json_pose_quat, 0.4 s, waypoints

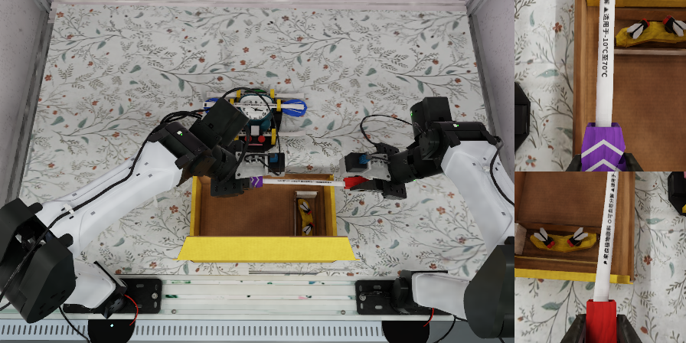R 223 -194 110, -3 63 -78, 100 5 0, 26. L 226 23 109, 1 -47 -88, -100 -1 -1, 26. Camera -6 11 867, 31 -1 -95, 1 -100 1
{"right": {"position": [0.223, -0.194, 0.110], "rotation": [0.240, -0.651, -0.683, -0.230], "gripper": 0.026}, "left": {"position": [0.226, 0.023, 0.109], "rotation": [0.170, 0.688, -0.684, 0.176], "gripper": 0.026}}

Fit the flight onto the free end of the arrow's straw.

{"right": {"rotation": [0.241, -0.651, -0.682, -0.231], "gripper": 0.018}, "left": {"position": [0.224, 0.013, 0.112], "rotation": [0.182, 0.682, -0.685, 0.183], "gripper": 0.019}}
